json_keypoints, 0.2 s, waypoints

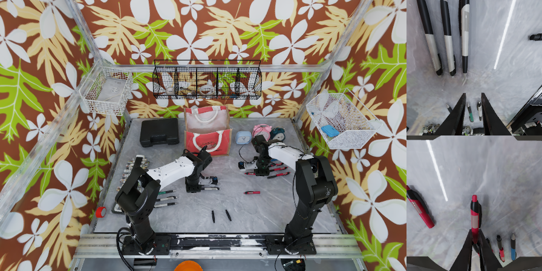R 324 -226 36, -1 -1 -100, 100 -8 -1, 10. L 233 111 59, -3 3 -100, -100 -7 2, 22. Camera -105 63 901, 62 0 -78, 0 -100 0
{"right": {"points": [325.6, -225.2, 155.7, 309.0, -225.0, 36.0, 338.7, -227.4, 35.6]}, "left": {"points": [235.7, 108.2, 179.1, 211.6, 109.8, 59.7, 253.8, 112.9, 58.7]}}

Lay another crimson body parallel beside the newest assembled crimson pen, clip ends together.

{"right": {"points": [315.0, -255.7, 190.7, 306.0, -249.9, 70.8, 321.6, -262.4, 70.7]}, "left": {"points": [203.8, 230.3, 189.2, 181.5, 228.4, 69.3, 224.5, 234.4, 69.1]}}
